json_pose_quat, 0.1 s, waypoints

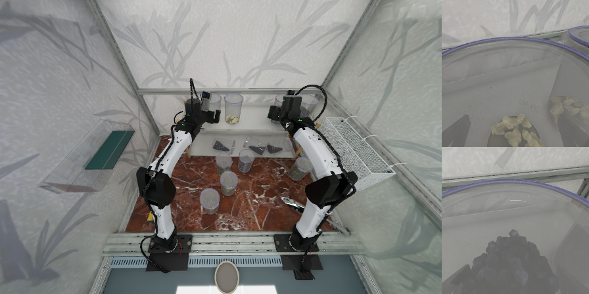R 561 -272 370, 90 -24 -36, -26 -97 0, 92. L 569 106 375, 89 -41 -21, -42 -91 0, 93. Camera -53 61 802, 64 0 -77, -1 -100 0
{"right": {"position": [0.561, -0.272, 0.370], "rotation": [0.076, 0.819, -0.108, 0.559], "gripper": 0.092}, "left": {"position": [0.569, 0.106, 0.375], "rotation": [0.134, 0.761, -0.166, 0.612], "gripper": 0.093}}

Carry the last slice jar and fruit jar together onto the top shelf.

{"right": {"position": [0.502, -0.260, 0.390], "rotation": [0.071, 0.811, -0.105, 0.571], "gripper": 0.094}, "left": {"position": [0.513, 0.130, 0.387], "rotation": [0.131, 0.755, -0.165, 0.621], "gripper": 0.094}}
